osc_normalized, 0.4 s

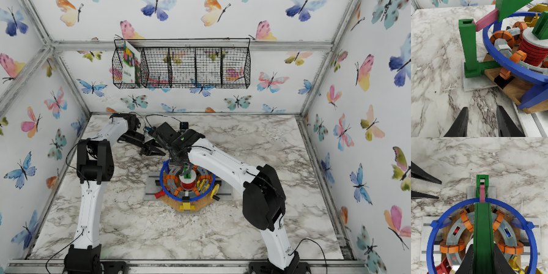R 355 12 177, 51 0 -86, 1 -100 1, 22. L 457 125 77, -16 -89 -43, -98 18 0, 35. Camera -122 -60 883, 63 0 -78, 0 -100 0

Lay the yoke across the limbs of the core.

[0.040, 0.005, -0.041, -0.005, 0.002, -0.007, 1.00, 0.000, 0.000, 0.000, 0.000, 0.000, 0.000, 0.26]
